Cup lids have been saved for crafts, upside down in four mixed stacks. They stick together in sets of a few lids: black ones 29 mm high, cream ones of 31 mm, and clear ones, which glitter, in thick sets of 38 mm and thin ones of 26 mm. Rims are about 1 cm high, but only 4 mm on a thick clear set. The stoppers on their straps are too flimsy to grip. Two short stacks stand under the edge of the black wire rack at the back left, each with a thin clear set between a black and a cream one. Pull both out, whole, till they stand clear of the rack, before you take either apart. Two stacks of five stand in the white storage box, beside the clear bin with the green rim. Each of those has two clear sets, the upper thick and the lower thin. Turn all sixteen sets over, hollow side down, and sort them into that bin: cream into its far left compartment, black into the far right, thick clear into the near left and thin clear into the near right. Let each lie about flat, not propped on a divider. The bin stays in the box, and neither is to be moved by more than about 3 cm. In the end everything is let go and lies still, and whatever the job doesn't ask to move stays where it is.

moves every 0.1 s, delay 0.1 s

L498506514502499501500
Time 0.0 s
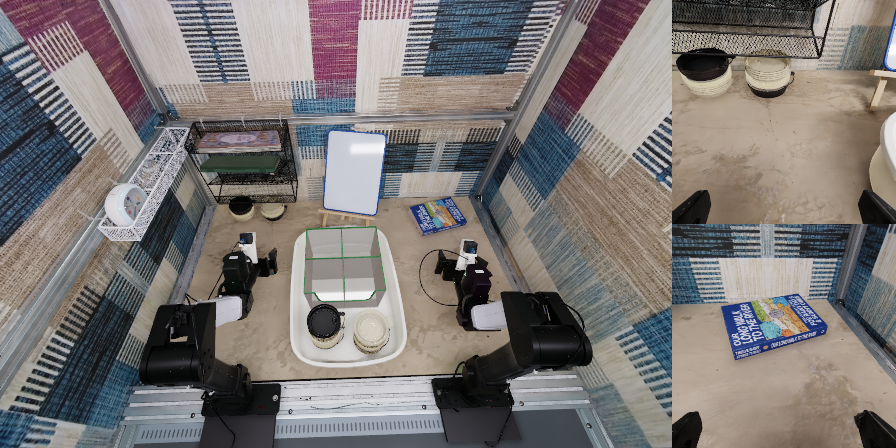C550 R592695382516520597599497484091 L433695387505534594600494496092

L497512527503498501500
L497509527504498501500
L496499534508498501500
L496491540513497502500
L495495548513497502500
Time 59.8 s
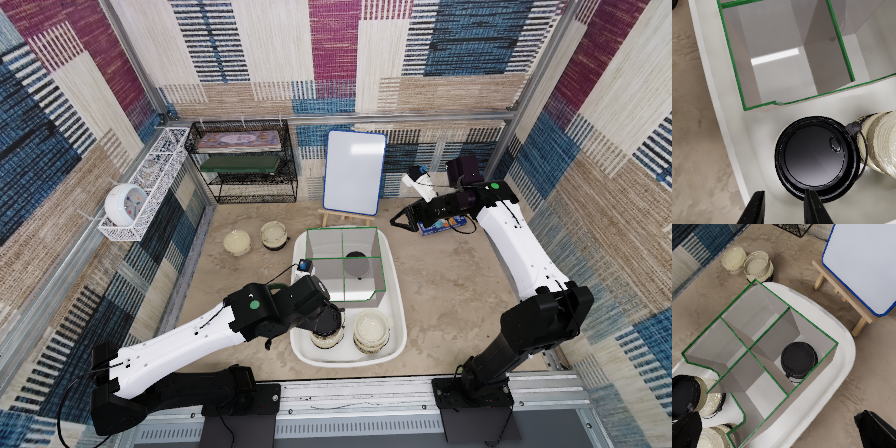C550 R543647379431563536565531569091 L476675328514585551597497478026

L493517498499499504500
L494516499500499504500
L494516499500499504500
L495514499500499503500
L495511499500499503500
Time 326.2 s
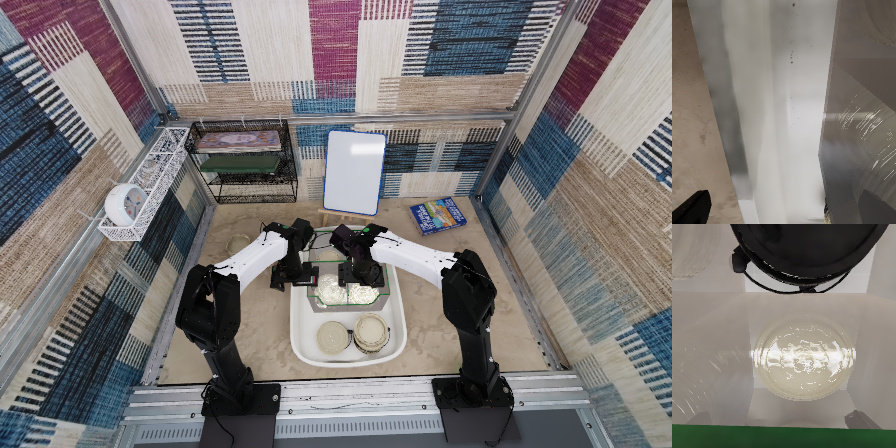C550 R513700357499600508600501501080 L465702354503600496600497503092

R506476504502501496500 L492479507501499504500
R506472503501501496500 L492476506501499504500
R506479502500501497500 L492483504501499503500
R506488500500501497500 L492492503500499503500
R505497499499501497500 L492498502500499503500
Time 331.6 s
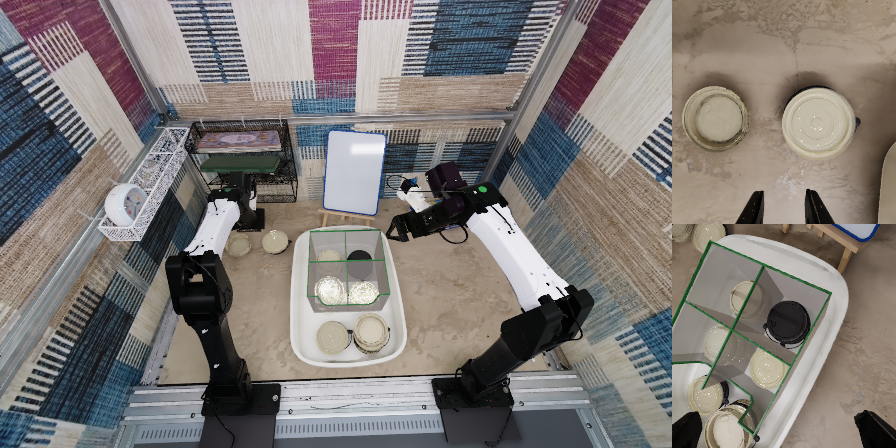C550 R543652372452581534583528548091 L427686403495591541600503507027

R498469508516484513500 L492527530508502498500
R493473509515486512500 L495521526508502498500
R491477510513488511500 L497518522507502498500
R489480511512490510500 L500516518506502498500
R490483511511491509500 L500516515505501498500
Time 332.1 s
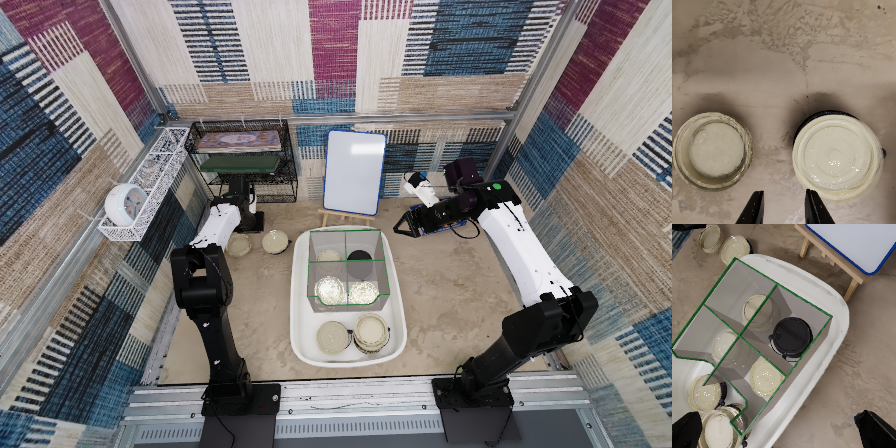C550 R546649374441572535573531561091 L424695409495589546600503506027

R491484510510492508500 L499516513504501498500
R492485510509493508500 L499515513504501498500
R492486510509494508500 L499515513503501498500
R492486510509494508500 L499516512503501498500
R493486508508495507500 L500514511503501498500
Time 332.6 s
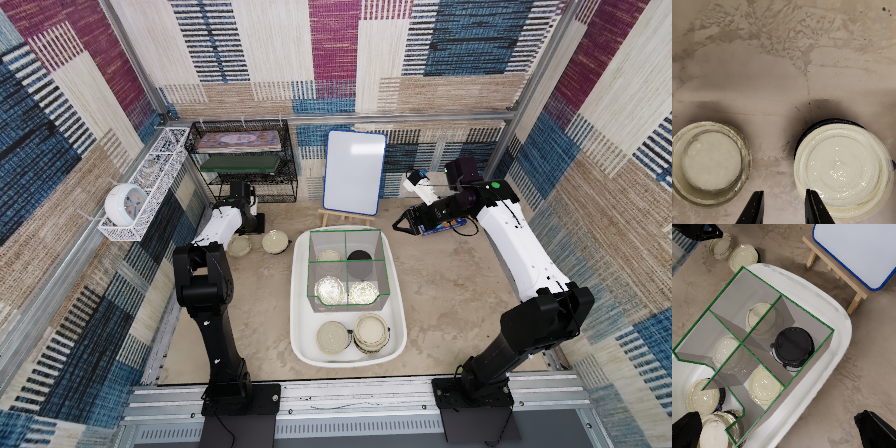C550 R545649377437569535570531565091 L423698411495588547600503505027

R494488506507495506500 L500511509503501498500
R494489504506496506500 L500508509503500498500
R494488504506496505500 L500507508503500498500
R494489503506496505500 L500507508502500498500
R494489503506496505500 L500507507502500498500
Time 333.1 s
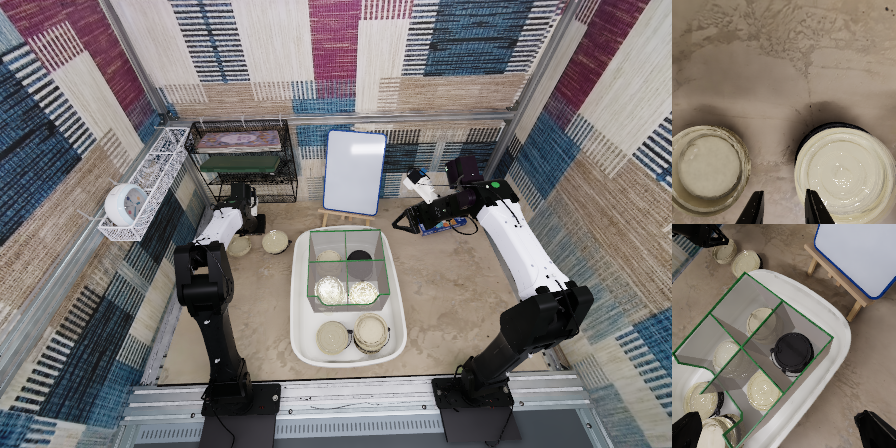C550 R544648378435567536568531567091 L423700412495588548600503505027

R495490502505497505500 L500506506
R497493501503498503500 L500504504
R499496499 L501501503
R500497499
R500498499
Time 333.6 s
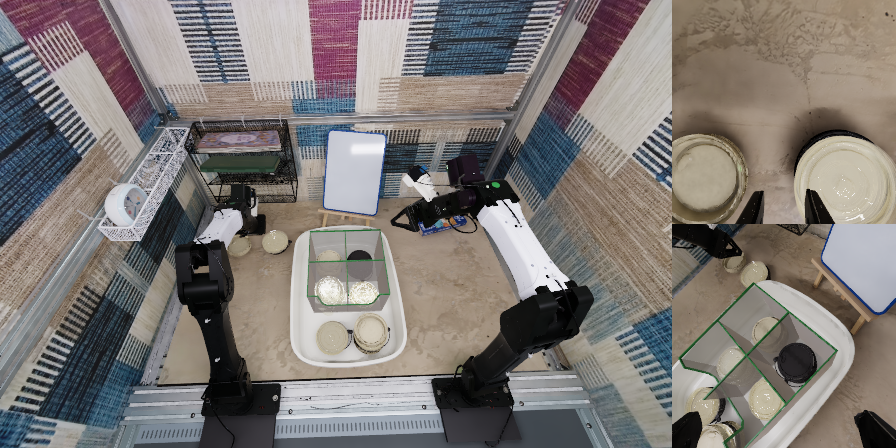C550 R543646379431563536565531569091 L423701413497587549600501505027

R501498499
hold
R501498499
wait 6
L502509496
L505519493
L507530491
L506532494
L505524503504501500500
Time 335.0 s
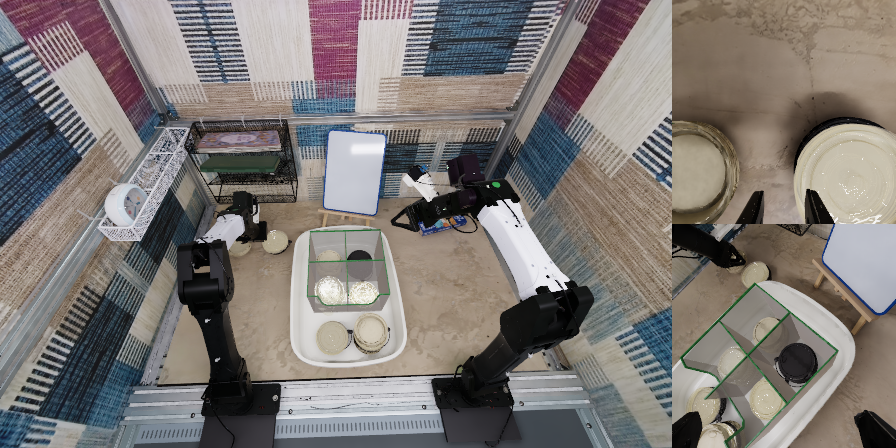C550 R543646378431563536565531570091 L424709410497589546600500506027

L504519509505501500500
L502511509504501501500
L502505506503500501500
L502505501
L503506499
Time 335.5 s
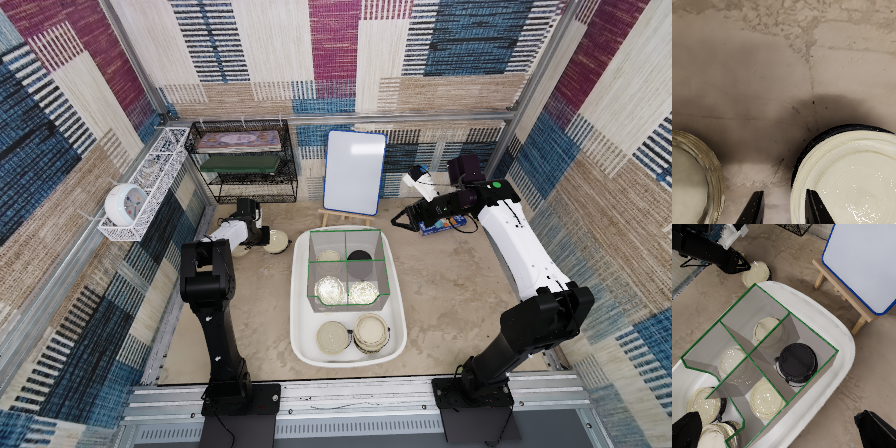C550 R543646378431563536565531570091 L424714411497587549600500506027

L503506498
L503505498
L502505497
L501505496
L501505496498501500474
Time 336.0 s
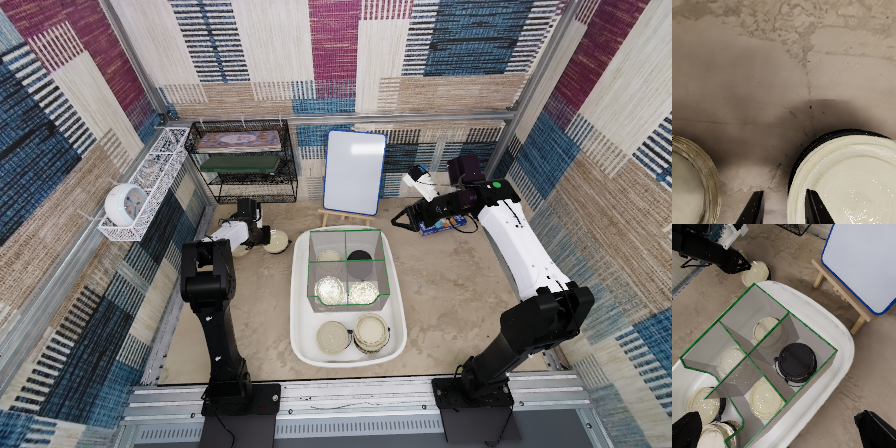C550 R543646378432563536565530569091 L425714412497586551600500505027

L501505496498501500474
L499505495498500500490
L498505495
L498505495
L499504495
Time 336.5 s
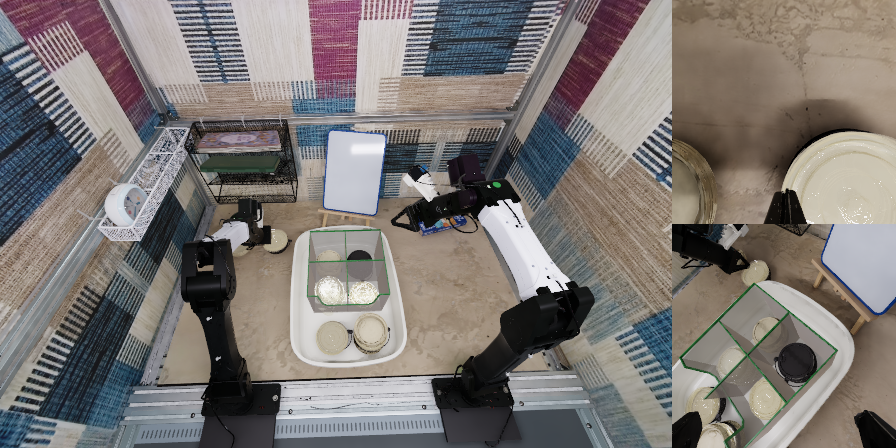C550 R543646378432563536565530569091 L425714413498586551600500505002

R500496499 L499501496
R501492499 L499498496
R499487499 L498493497
R498486498 L498487497
R493488499 L498479498
R487493499496500500500 L499471498
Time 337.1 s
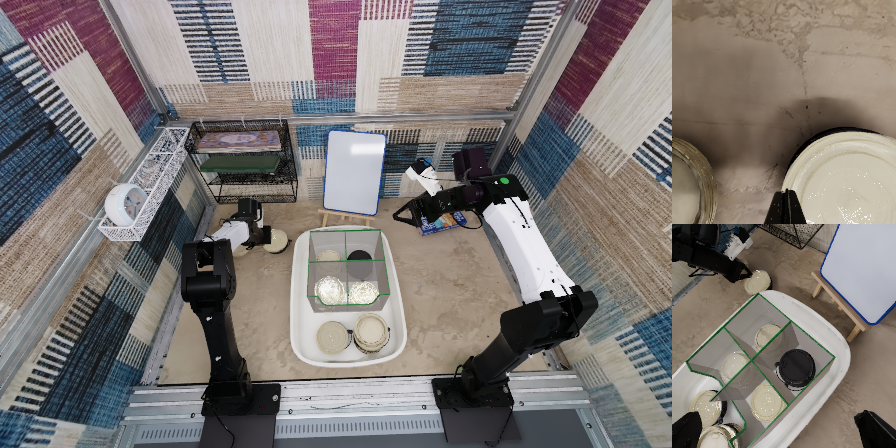C550 R544638378431561540565528571091 L425714412498587550600500505002

R480499502494500499500 L505458499504500497499
R474504503493500499500 L511446502511500494499
R479509504493500499500 L511445505513500494499
R479511505494501499500 L520439505519500490499
R477511507494501499500 L528438505524500486499
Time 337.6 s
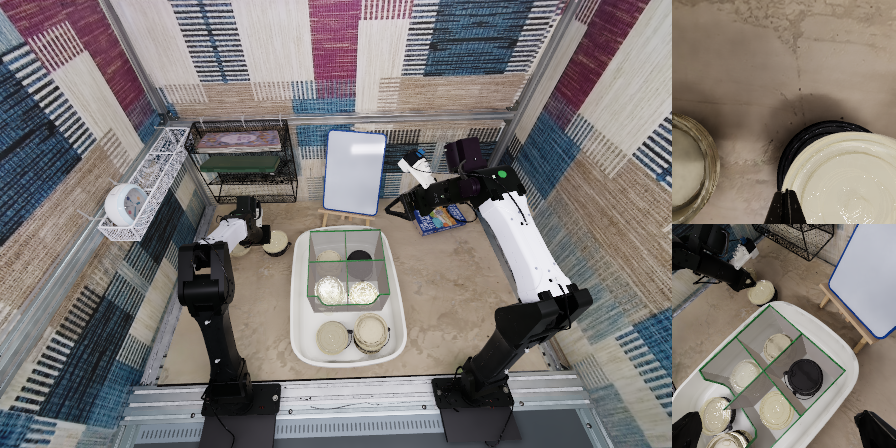C550 R537633377431561539565528571091 L428708408501587549600496506002

R479509507495501499500 L525448505521500487499
R476510509496501499500 L529443510525501485499
R475512509496502499500 L532438514529500484499
R478511509496501499500 L527445511526500487499
R475511512 L531439512528500485499
